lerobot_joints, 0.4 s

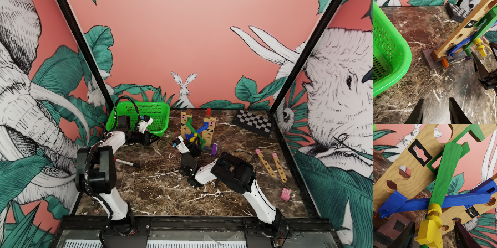R joints 59 133 66 73 73 -54, 387 8 132, 96 -28 2, -20 -63 75, 51. L joints 7 100 64 -25 52 23, 398 216 142, 38 -76 -53, -63 -63 45, 32. Camera -122 54 879, 64 0 -77, 1 -100 1
{"right_j1.pos": 58.6, "right_j2.pos": 132.5, "right_j3.pos": 65.7, "right_j4.pos": 72.9, "right_j5.pos": 73.2, "right_j6.pos": -54.4, "right_grip.pos": 54, "left_j1.pos": 7.0, "left_j2.pos": 100.0, "left_j3.pos": 64.0, "left_j4.pos": -24.9, "left_j5.pos": 52.2, "left_j6.pos": 23.2, "left_grip.pos": 34}

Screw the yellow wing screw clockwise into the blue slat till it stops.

{"right_j1.pos": 59.3, "right_j2.pos": 132.5, "right_j3.pos": 65.6, "right_j4.pos": 74.2, "right_j5.pos": 72.8, "right_j6.pos": -73.7, "right_grip.pos": 47, "left_j1.pos": 7.0, "left_j2.pos": 100.0, "left_j3.pos": 64.0, "left_j4.pos": -24.9, "left_j5.pos": 52.2, "left_j6.pos": 23.2, "left_grip.pos": 34}
